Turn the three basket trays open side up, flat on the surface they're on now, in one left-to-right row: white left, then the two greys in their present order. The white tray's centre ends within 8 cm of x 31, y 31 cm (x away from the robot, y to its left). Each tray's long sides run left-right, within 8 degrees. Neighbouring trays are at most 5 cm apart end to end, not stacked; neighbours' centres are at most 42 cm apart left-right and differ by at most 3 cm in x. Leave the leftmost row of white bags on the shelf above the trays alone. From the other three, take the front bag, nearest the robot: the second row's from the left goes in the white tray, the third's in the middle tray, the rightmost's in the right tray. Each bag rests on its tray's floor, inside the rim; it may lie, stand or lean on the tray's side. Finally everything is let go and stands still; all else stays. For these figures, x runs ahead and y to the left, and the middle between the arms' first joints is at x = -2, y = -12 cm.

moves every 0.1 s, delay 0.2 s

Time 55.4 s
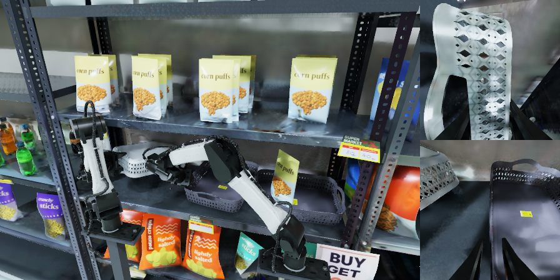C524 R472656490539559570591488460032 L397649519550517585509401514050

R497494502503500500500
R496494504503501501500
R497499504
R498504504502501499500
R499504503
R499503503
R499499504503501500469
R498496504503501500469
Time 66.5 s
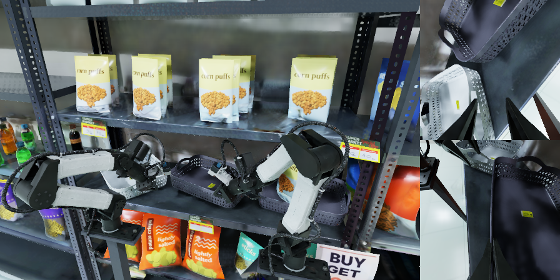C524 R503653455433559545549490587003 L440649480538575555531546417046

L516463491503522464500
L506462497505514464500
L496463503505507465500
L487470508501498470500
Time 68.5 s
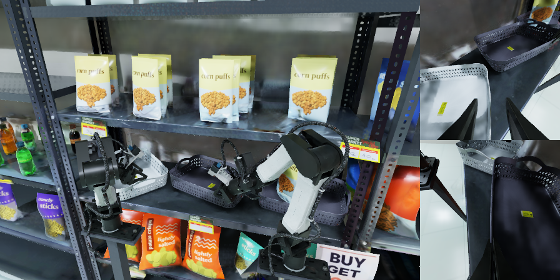C524 R503653455433559545549490587003 L428641484569548555557511418046

hold
hold
R501498499501496500498 L498511502498498503500
R503496497501491500498 L497521503496496506500
R510498497500485500498 L498529505494495509500
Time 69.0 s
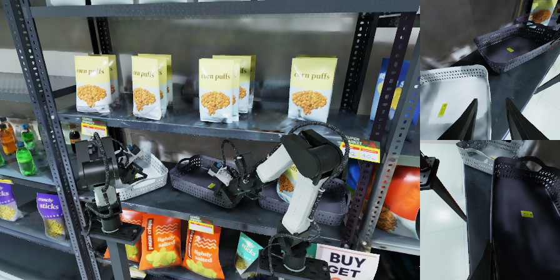C524 R503653455433559545549490587003 L428640485569547555557511418046

R515501495500479500498 L499538504491493510500
R515502491500479500498 L498538506491493511500
R511503485499479501498 L496535509492492512500
R502501479499482502498 L494526511495492511500
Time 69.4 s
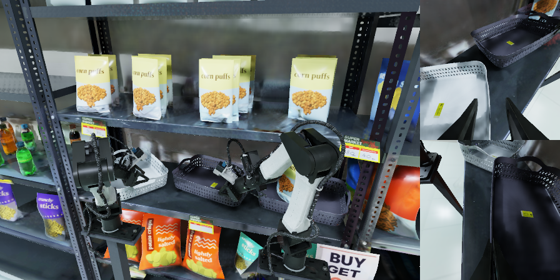C524 R510654458430559540543489590003 L429646485566553553556512418046

R497499480498486502498 L493519510497493509500
R493498482497489503540 L493515505497494506500
R493497485497492503540 L495513500496496503500
R494497487496494503525 L497512498496496502460
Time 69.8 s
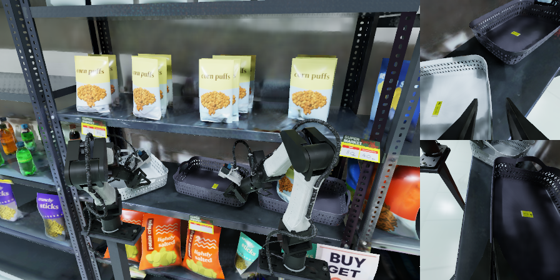C524 R513655457427560534533487594010 L429650488561560552556514419046

R496497488496495502500 L497511498497497501460
R497491487496495505500 L497510498497497501477
R498486486496496507500 L497511497496497501495
R503474487499498511500 L496507501498495503495
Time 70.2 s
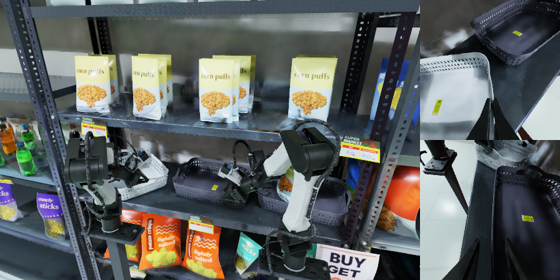C524 R512654455424557531529487595042 L429651488560561552557514419006

R505463489501500515500 L493503505500493504500
R511466495501508513500 L497501509499487504496
R515476501499516510500 L503501512497482504496
R518486509497527508500 L514501518497475500496
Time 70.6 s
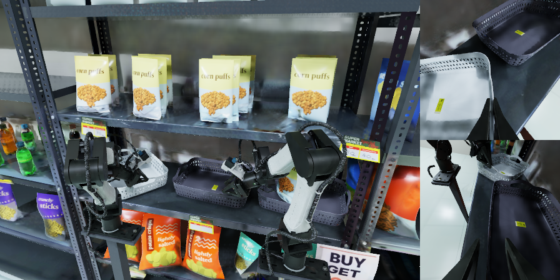C524 R514644456419546536532484593042 L428650490557561555558518421005

R521490518497537506500 L519501524497468497497
R529494526496547507500 L520498532498463494497
R535494531496553509500 L518494539499458492497
R540496531496557511500 L513495545500455492497
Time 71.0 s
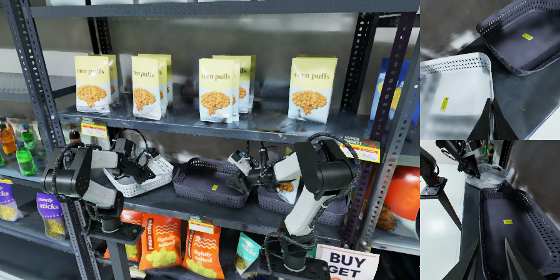C524 R518639459426541554553486584042 L437648492549562561565520427004

R545496531497559512500 L510496548500452492497
R551497525497560511500 L504499544500453492497
R557498518497561510500 L497504538499454494497
R561502508497561507500 L488510525497462494497
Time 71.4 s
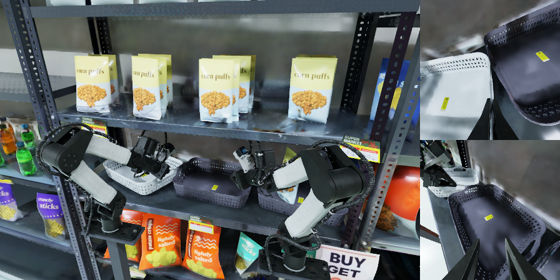C524 R524638468460539583589495546042 L451648503532562572582519447004

R564505500497561504500 L484512515497470495497
R561506494494557500500 L482510507497478495497
R557507490492553497500 L485508503498483495497
R544514488487542494500 L489505502498487495496
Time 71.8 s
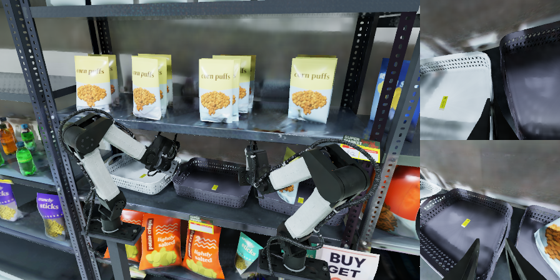C524 R533638472497540591600501503042 L451650508516563576592519465005

R534523485483533493500 L491504501498488495497
R526525482483522491500 L492504501498489495497
R521523481485515490500 L492504501498490495497
R517515482490510491500 L494504500498491495497
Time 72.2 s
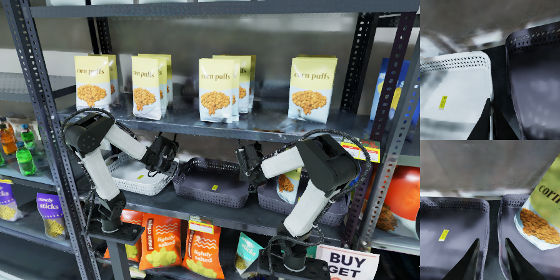C524 R541640474528550582595500468042 L449651508512563577593519470005

R513509486494507492500 L496503500499493495496
R511503489496506493500 L497502499499494495496
R509501491498505493500 L499502499499496496496
R509500491498505493500 L501502499499498496496
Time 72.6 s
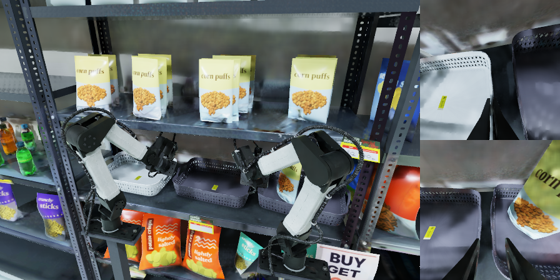C524 R543645472534556575592494462042 L447651509507563577595519476005

R509500492498505493500 L502502498499499497496
R508500493498504494500 L503502498499500497496
R507500495499503495500 L503502498
R505500497500502497500 L502502499
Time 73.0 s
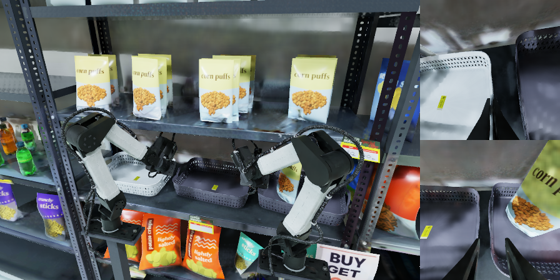C524 R544645470538556574591491460042 L446651509506563577596518478005

R503500498 L502502499
L502502499
L503502498
L503502498
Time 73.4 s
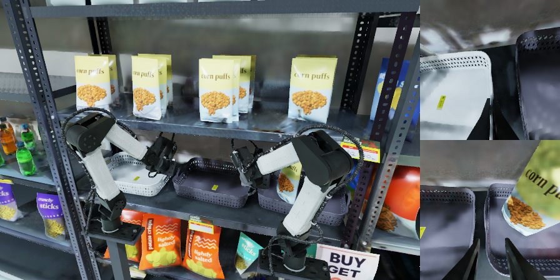C524 R545645470541555573590488458042 L446651509506563577596517479005

L503502498
R497503504501500502500 L503502499499501498524
R494505508503500503500 L502502499499501498524
R491518511500500505500 L501498499501503502517
R489527513498500507500 L498490501505504506500
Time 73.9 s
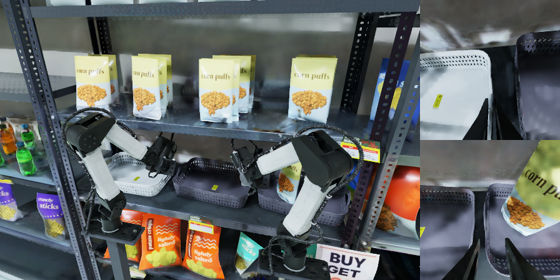C524 R545645470541555572590488458042 L447652508508564576598511481019

R493532510494501507500 L495488498507504508500
R496532507491501508500 L492487495509505509500
R497521507494501508500 L495476491513506505500
R497519505494500507500 L501464489516507502500
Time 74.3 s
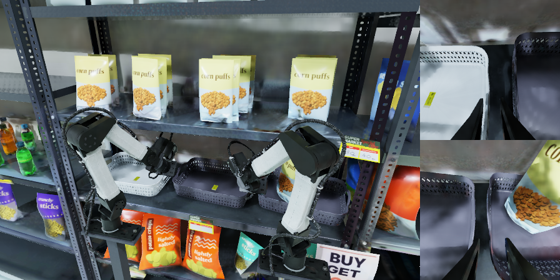C524 R544653471543559568589485457042 L447653507510565575598506482027

R497516501495499505500 L510466480513510496500
R496514500495498504500 L515475471508512492500
R497512500496498504460 L518490471501512491511
R497508500497498504460 L521500476496512492511
